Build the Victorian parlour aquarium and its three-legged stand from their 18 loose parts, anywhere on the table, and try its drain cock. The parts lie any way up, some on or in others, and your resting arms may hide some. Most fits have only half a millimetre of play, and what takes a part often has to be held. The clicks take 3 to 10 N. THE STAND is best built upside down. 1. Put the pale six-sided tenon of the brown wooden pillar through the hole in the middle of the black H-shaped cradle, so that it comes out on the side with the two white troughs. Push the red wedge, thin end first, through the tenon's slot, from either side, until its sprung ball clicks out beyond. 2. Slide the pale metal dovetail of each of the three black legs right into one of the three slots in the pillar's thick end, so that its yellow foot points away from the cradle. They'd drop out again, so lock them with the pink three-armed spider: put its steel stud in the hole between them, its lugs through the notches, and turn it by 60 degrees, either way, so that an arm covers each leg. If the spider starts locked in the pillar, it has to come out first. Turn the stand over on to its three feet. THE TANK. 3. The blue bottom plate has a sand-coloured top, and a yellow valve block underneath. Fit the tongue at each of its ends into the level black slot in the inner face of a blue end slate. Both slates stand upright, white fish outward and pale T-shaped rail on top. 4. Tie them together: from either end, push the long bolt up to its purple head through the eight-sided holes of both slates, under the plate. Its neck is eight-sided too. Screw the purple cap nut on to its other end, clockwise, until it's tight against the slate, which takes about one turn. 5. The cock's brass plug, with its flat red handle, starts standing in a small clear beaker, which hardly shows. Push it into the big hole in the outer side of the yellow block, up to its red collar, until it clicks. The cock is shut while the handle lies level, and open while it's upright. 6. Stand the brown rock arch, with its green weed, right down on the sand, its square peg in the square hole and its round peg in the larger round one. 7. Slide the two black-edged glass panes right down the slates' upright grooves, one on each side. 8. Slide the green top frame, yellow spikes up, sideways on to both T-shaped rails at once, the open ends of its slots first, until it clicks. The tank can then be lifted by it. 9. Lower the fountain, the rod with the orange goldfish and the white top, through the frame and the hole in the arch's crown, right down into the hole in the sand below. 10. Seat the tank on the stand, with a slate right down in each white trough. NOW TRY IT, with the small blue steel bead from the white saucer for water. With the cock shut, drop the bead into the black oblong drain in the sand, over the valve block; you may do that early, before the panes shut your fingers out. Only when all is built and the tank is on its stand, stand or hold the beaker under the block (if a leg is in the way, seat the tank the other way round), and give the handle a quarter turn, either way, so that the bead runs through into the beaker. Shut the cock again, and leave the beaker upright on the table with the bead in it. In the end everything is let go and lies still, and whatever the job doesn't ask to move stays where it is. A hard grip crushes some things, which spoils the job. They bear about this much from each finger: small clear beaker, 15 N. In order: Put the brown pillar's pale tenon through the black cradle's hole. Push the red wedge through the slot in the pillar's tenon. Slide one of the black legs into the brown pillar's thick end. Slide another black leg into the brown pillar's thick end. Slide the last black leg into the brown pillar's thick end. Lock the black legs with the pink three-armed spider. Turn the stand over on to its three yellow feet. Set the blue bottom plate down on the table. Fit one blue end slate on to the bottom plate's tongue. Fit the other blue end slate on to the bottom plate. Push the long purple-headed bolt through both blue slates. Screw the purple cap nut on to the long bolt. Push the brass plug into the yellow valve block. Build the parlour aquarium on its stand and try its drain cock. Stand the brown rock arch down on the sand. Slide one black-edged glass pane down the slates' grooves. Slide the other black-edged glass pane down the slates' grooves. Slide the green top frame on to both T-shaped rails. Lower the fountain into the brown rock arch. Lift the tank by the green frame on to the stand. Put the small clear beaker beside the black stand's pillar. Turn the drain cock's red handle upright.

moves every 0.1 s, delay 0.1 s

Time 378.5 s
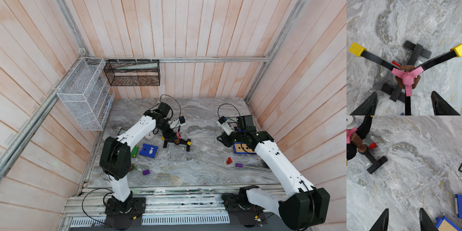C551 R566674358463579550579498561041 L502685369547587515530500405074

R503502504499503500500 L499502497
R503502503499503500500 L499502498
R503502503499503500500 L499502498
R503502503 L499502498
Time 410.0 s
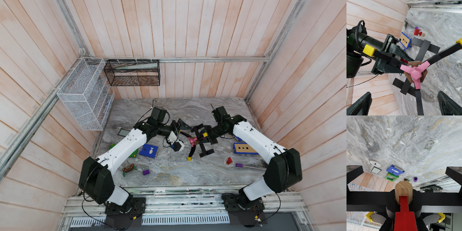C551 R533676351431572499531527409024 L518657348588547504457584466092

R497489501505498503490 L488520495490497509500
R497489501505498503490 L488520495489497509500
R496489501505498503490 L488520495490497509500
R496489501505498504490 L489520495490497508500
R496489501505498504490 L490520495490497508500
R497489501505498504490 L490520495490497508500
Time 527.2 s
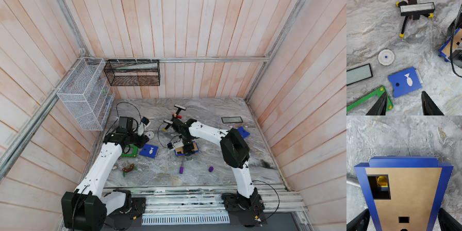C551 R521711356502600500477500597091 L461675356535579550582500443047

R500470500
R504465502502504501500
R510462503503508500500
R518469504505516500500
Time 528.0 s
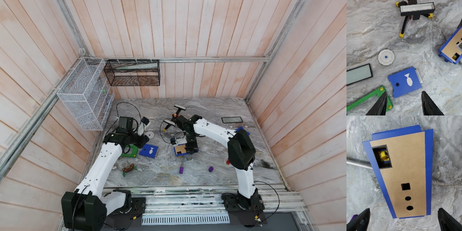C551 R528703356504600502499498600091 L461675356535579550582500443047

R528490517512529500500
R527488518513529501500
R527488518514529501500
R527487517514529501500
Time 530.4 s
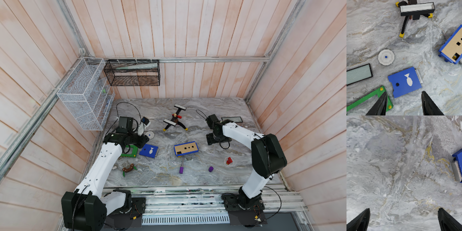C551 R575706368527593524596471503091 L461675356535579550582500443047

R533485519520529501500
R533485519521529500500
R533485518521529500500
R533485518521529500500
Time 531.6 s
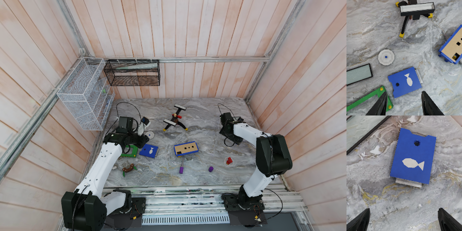C551 R600705376545584531567491427091 L461675356535579550582500443047

R524497513512515496500
R519500512509511496500
R517500511508507496500
R517499511507506496500
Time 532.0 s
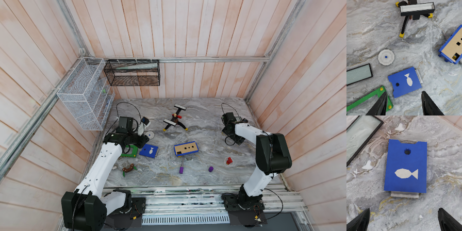C551 R604707378547583531560496420091 L461675356535579550582500443047

R516499510507506495500
R516499510506505495500
R514499510506504495500
R513497508505504495500
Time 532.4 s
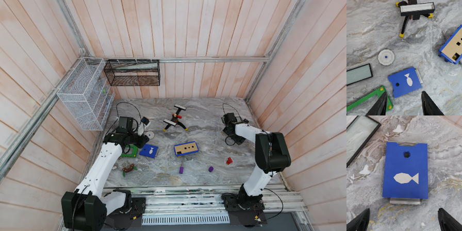C551 R605709379548582531558497419091 L461675356535579550582500443047

R512495507505504495500
R511494506505504495500
R511493506505504495500
R511493505504503495500
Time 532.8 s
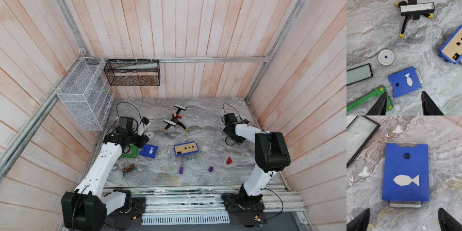C551 R606709379548582532558498419091 L461675356535579550582500443047

R511493505504503495500
R511493505504504495500
R511493505504504495500
R511494505504504495500
R511493505504503495500
R511493505504503495500
R511493505504503495500
R511493505504504495500
R510493505504503495500
R509494504504503496500
R508495504503503496500
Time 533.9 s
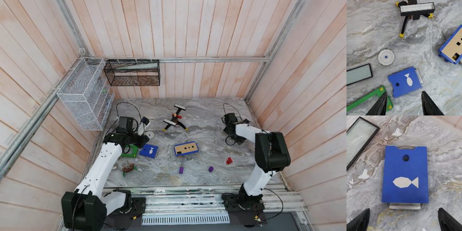C551 R606709380549581532557498418091 L461675356535579550582500443047

R507495504503503497500
R507495504503503497500
R507495503503502497500
R507495504503502497500
R507495503503502497500
R507495503503502497500
R507495503503502497500
R507495503503502497500
R507494504503502497500
R506495504502502497500
R506494504503502497500
R506494504503502497500
R506494504502502497500
R506494504502502497500
R506494504503502497500
R506494504503502497500
R506494503502502497500
R506494504502502497500
R506494504503502497500
R506494504503502497500
R506494504503502497500
R506495504502502497500
R506495504502502497500
R506495503502502497500
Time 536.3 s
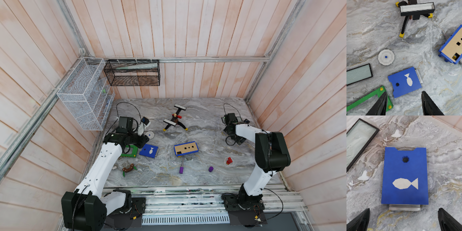C551 R607709380549581532557498418091 L461675356535579550582500443047

R505495504502502497500
R505495504502502497500
R505495504502502498500
R505495504502502498500
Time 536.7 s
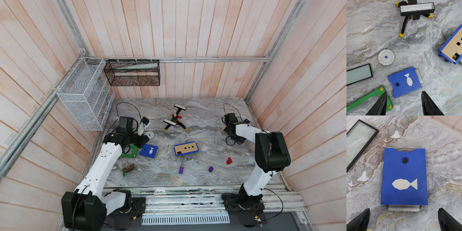C551 R607709380550580532557498418091 L461675356535579550582500443047

R504495504502502498500
R504495504502502498500
R504495504502502498500
R504495504502501498500
R504495504502501498500
R504496504502501498500
R504496504502501498500
R503496504502501498500
R503496504502501499500
R503496504
R503496504
R503496504
R506502506
R510507508
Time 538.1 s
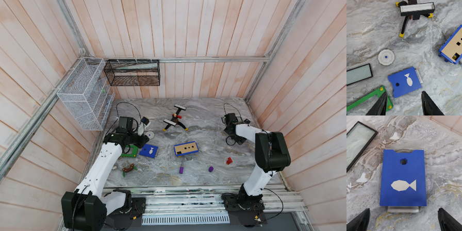C551 R608709380551580532556497417091 L461675356535579550582500443047

R508507507
R507509507
R505509507
R506510506
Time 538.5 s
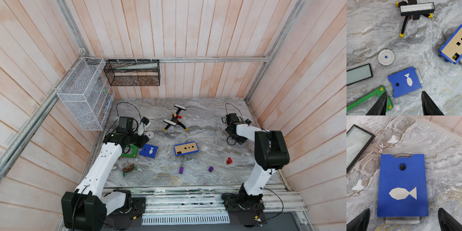C551 R611711382552579532555498416091 L461675356535579550582500443047

R504508504
R503507503500500500500
R502508503
R503509503
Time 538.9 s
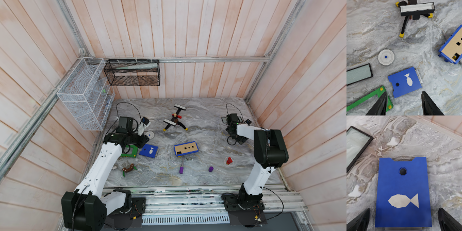C551 R613713383552579532554498416091 L461675356535579550582500443047

R504509504
R504507505
R502504504
R500502503
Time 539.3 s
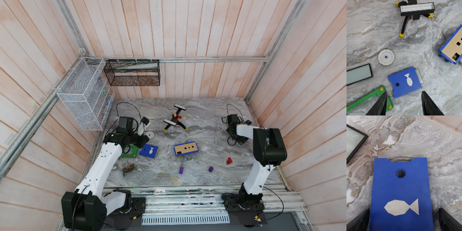C551 R614716383553579531554497416091 L461675356535579550582500443047

R498502502
R498502502
R498502501
R498502501
R498502501
R498502501
R498502501
R498502501
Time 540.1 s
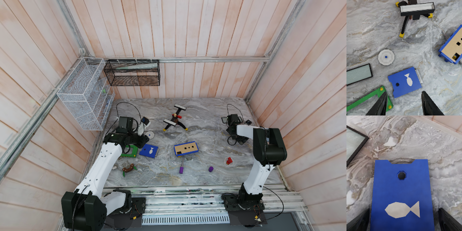C551 R615716384553578532554498416091 L461675356535579550582500443047

R498502500
R498502500
R498501500
R498501500
R498501500
R498501500
R498502500
R498501500
R498501500
R498501500500499501472
R498501500500499501472
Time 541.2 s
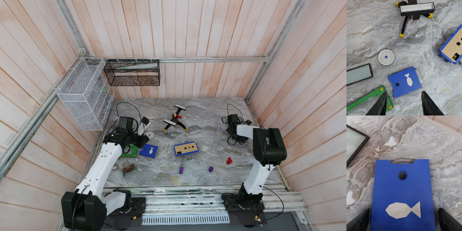C551 R614716384553579532554498416079 L461675356535579550582500443047

R499501500500499500485
R499501499500499500486
R499501499500499500486
R499501499500500500486
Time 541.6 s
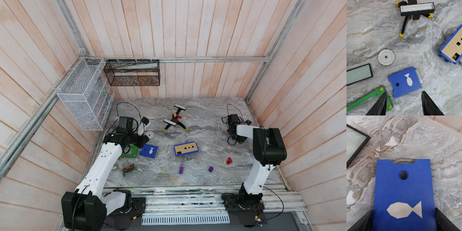C551 R614716384553579532555498416078 L461675356535579550582500443047

R499501499
hold
R499501499
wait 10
R500488499
R500475499
R498463498499500502490
R496452498499499503490
R486447498500498510490
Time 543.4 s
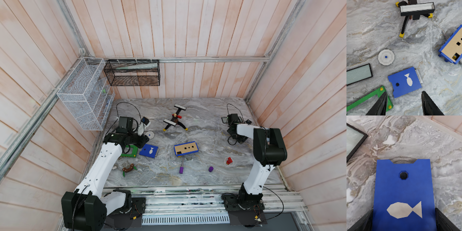C551 R614713382552581528555494417078 L461675356535579550582500443047

R476447497500498516490
R468459492498498522490
R463470488495498525490
R459478484493498528490
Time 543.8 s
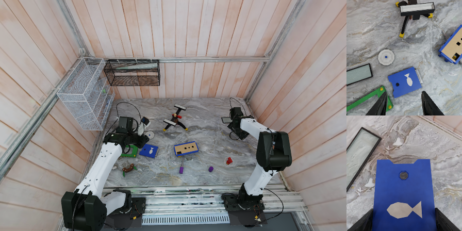C551 R608703382538589527556501417078 L461675356535579550582500443047

R456478484492498529490
R455476485493499529490
R455475486493500529490
R455476485492501529490
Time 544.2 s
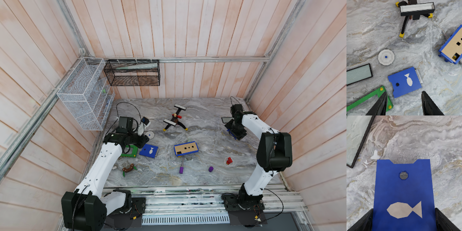C551 R597700378513597518555508417078 L461675356535579550582500443047

R455478484490502529490
R455480483489503529490
R454483482487503529490
R454485481486503529490
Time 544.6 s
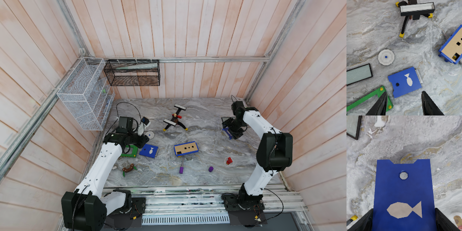C551 R586696375489599510549514414078 L461675356535579550582500443047

R454483481485504529490
R454481482485505529490
R454479483485505529490
R453479482485506530490
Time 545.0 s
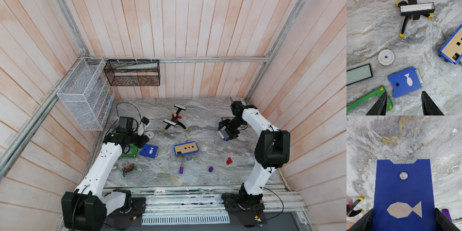C551 R577695372469595500542514410078 L461675356535579550582500443047

R453478482484506530490
R453477482483507530490
R454476482483507529490
R453477483482508529490
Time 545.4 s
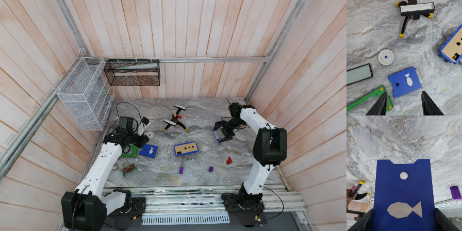C551 R565693368446583489533509406078 L461675356535579550582500443047

R454479483483508528490
R463482484485506523490
R469490486488505518490
R475493491491504515490
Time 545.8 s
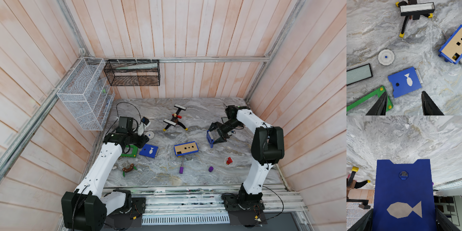C551 R556691364432571484526503404078 L461675356535579550582500443047

R477496492493503513490
R482493495495502511490
R484494496496502509490
R486494496496501508490
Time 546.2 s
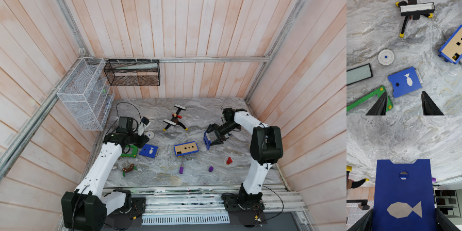C551 R552694363429568483524501403078 L461675356535579550582500443047

R486496495496501508490
R486496495496501508490
R487497494496501508490
R487496495497501508490
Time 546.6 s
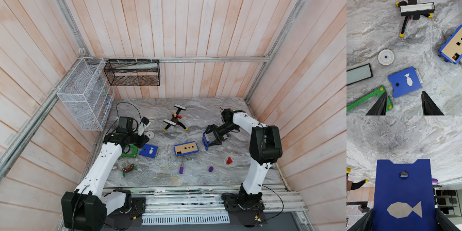C551 R551696363428568483523501403078 L461675356535579550582500443047

R489493495497500507490
R490491496497500507490
R491489496497500507490
R491489496497500507490
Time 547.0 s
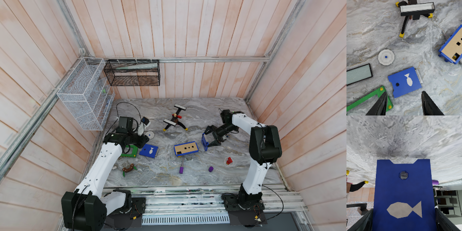C551 R550697363428567483523501403078 L461675356535579550582500443047

R491488495497500507490
R491488495496500507490
R491488495496500507490
R491488495496500507490
R491488495496500507490
R491487495497500507490
R491487495497500507490
R492487495497500507490
R492487495497500507490
R492487495496500507490
R492487495496500507490
R491487495496500507490
R492487495496500507490
R492487495497500507490
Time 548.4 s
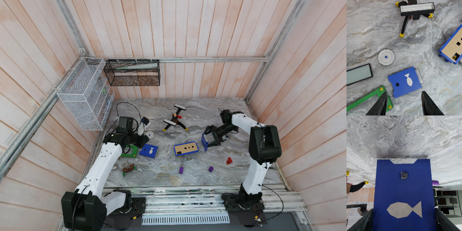C551 R550698363428567483523501403078 L461675356535579550582500443047

R491487495497500507490
R491487495497500507490
R492487495497500507490
R492487495497500507490
R492487495497500507490
R492487495496501507490
R492487495496501507490
R492487495497500507490
R492487495497500507490
R492487495497500507490
R492487494497500507490
R492487494497500507490
R492487495497500507490
R492487495497500507490
R492487495497500507490
R492487494497500507490
R492487494497500507490
R492487495497500507490
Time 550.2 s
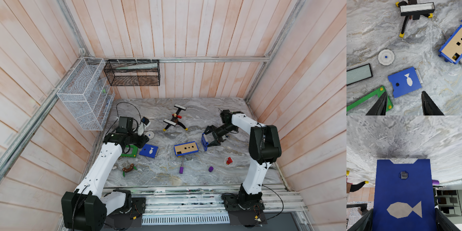C551 R550698363427567483523501403078 L461675356535579550582500443047

R493488495497500506490
R493489495497500506490
R494489495497500505490
R494489495497500505490
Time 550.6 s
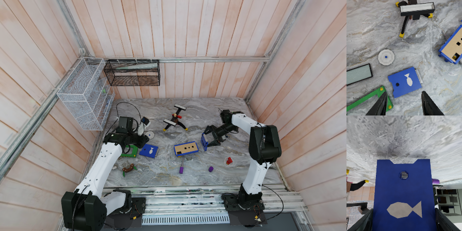C551 R550697363427566483523501403078 L461675356535579550582500443047

R494489495497500505490
R494489495497500505490
R494489495497500505490
R494490496498500505490
R496492498499500504490
R498494500
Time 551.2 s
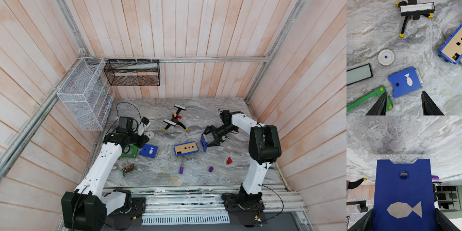C551 R548696362425563481523499403078 L461675356535579550582500443047

R499495500
R499496501
R499496501
R500496501
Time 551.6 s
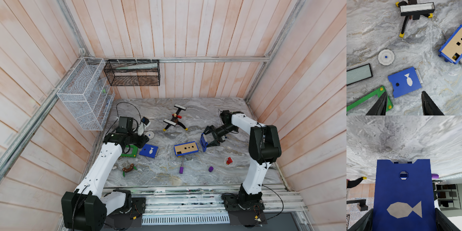C551 R548695362424562481523498403078 L461675356535579550582500443047

R500496501
R500496501
R500496501
R499500501
R498504501
R498507501
R498510500501500499490
R498511500
R498512499
R498513500
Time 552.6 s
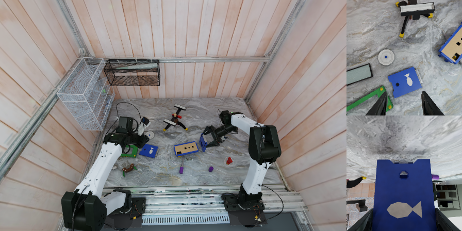C551 R547697362424562482523500403078 L461675356535579550582500443047

R499514499
R500512500
R500510500
R500509500
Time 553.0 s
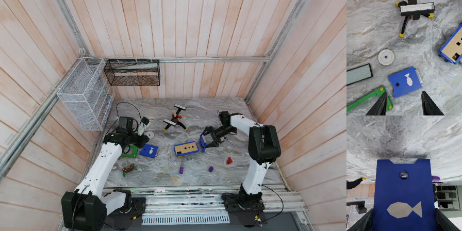C551 R547698362424562482523501403078 L461675356535579550582500443047

R501509500
R501509499
R501509499
R501509499
R501509499
R501509499
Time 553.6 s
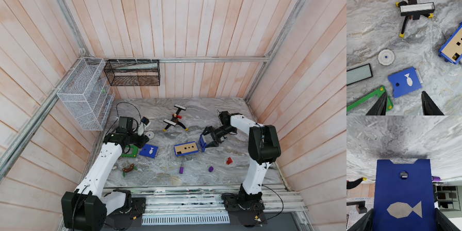C551 R547698362424562482523501403078 L461675356535579550582500443047

R501508499
R501505500
R501503500
R501503500
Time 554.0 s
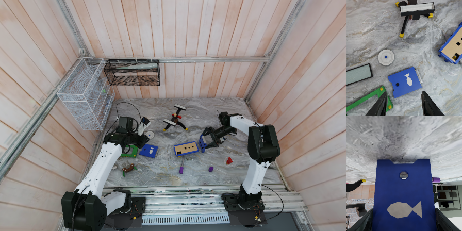C551 R547699362424562482523499403078 L461675356535579550582500443047

R501503500
R501503500
R501502500
R501502500
R501502500
R501502500
R501502500
R501502500
R501502500501500499515
R501502500501500499515
R501502500501500499512
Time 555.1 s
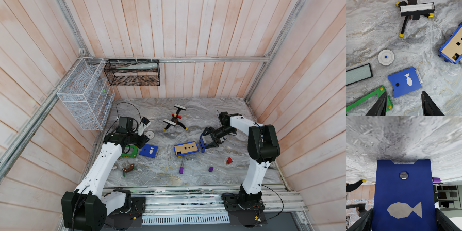C551 R547700361424562482522499403091 L461675356535579550582500443047

hold
hold
hold
hold
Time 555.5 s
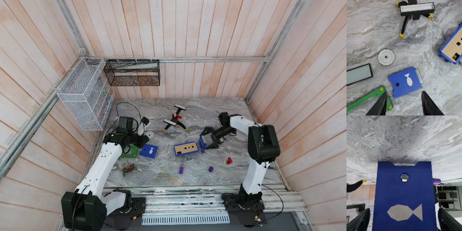C551 R547700362424562482522500403091 L461675356535579550582500443047

hold
hold
hold
hold
hold
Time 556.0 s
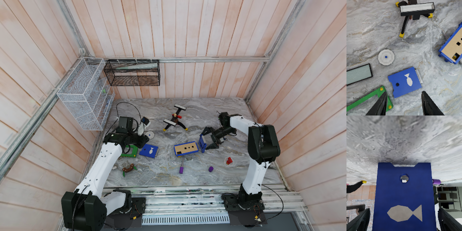C551 R547700362424563482523500403091 L461675356535579550582500443047

R500498499
R500498500
R499498500
hold
hold
R500498500
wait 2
R502497501 L513507498500507500509
R503495501 L526515497501514499509
R503495501 L528517497501515499505
R504493502 L533521496501518498509
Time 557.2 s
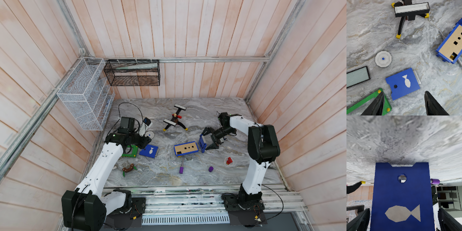C551 R547700361425563481523498403091 L466677355539579547578499437055

R504492504 L536520498502520497508
R504491505 L533516499503519497500
R506490506 L536518498503520497509
R508489506 L538518497504521496509
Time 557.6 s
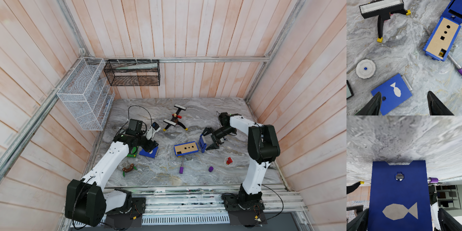C551 R547700360425563480523497403091 L474683355546579540568498426065

R509489506 L534516497504519496505
R510488507 L535518496504520496509
R511486507 L538518497504521496509
R510487506 L535516496504520496505
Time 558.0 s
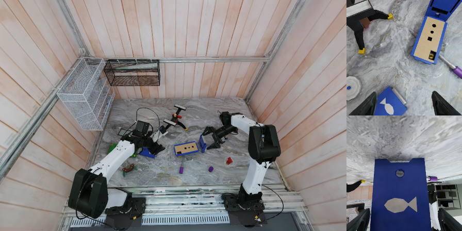C551 R549698361425563480523497403091 L484688354555577533553498415078

R511486506 L536518495504521495509
R512486505 L538518494504521494509
R512486505 L535516494504519495505
R513485505 L534519495503517495500
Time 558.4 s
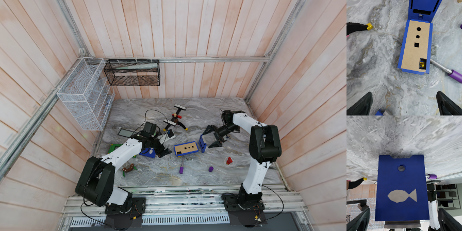C551 R551695362425563481523498403091 L494695353562575523536498407089

R514483504 L534519498503514495500
R516479505 L529517500503510496500
R517475505 L523513500502507496500
R517473503502498500500 L514504502503504496500
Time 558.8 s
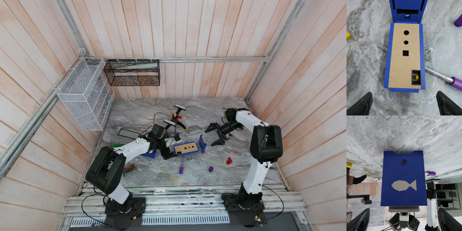C551 R555690364424563482523499403091 L504702352566573516524499403089

R516472501502497499500 L508500501502503497500
R511478498505491496500 L505501498500503498500
R506486496508485493500 L504502496499503498500
R501494495511481491494 L504502496499502498500
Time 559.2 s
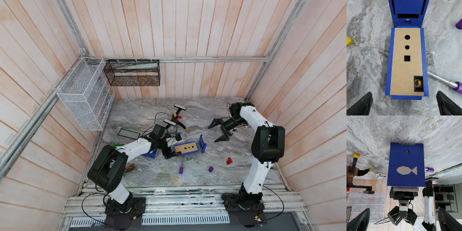C551 R558682365427566482528505404091 L505702353567572517524501403089

R498500495512479490494 L504502496
R496503494512477490493 L504503496
R497504496512477490500 L503503496
R498504499513477490495 L503504495499502499500
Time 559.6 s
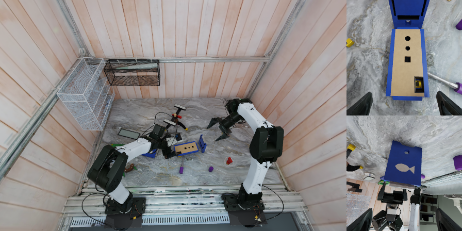C551 R556680364437574477546512412084 L505701354568572518524501403089

R499505499513477490500 L503504495498502499500
R499505499513477490495 L503504495498502499500
R499505500513477490500 L503504495498502499500
R498504501514476490494 L503504495498502499500
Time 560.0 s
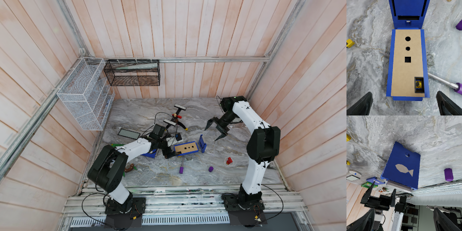C551 R554680362451584475568518429077 L505701354568571518524502403089

R498503502514476490500 L503504495498502499500
R498503502514476491495 L503504495498502499500
R499503503514476491500 L503504495498502499500
R499502503514476491495 L502504495
